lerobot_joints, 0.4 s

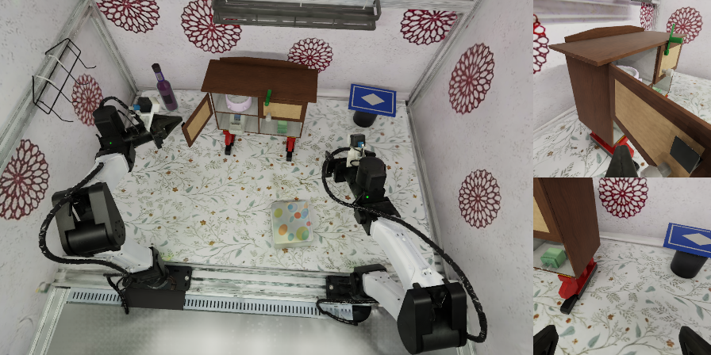R joints 10 62 33 6 -1 1, 355 -232 201, 92 18 -35, 20 -98 0, 93. L joints 17 92 55 19 69 17, 413 264 245, 59 -80 -10, -81 -59 0, 0. Camera -122 -21 935, 46 1 -89, 5 -100 1
{"right_j1.pos": 10.5, "right_j2.pos": 61.9, "right_j3.pos": 33.3, "right_j4.pos": 5.8, "right_j5.pos": -0.9, "right_j6.pos": 0.7, "right_grip.pos": 100, "left_j1.pos": 17.1, "left_j2.pos": 92.0, "left_j3.pos": 55.1, "left_j4.pos": 18.7, "left_j5.pos": 69.2, "left_j6.pos": 16.8, "left_grip.pos": 0}

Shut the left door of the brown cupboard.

{"right_j1.pos": 10.4, "right_j2.pos": 62.0, "right_j3.pos": 33.4, "right_j4.pos": 6.4, "right_j5.pos": -0.9, "right_j6.pos": 0.7, "right_grip.pos": 100, "left_j1.pos": 17.0, "left_j2.pos": 92.4, "left_j3.pos": 55.0, "left_j4.pos": 19.0, "left_j5.pos": 69.7, "left_j6.pos": 16.7, "left_grip.pos": 0}
